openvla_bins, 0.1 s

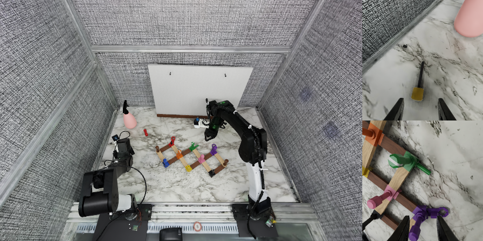R 161 104 916, -26 72 65, 36 -55 75, 35. L -361 179 920, -47 -9 88, 81 -44 38, 44. Camera 886, 0 -64 -77

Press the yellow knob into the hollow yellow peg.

130 130 126 125 140 134 97 128 128 128 128 128 128 120
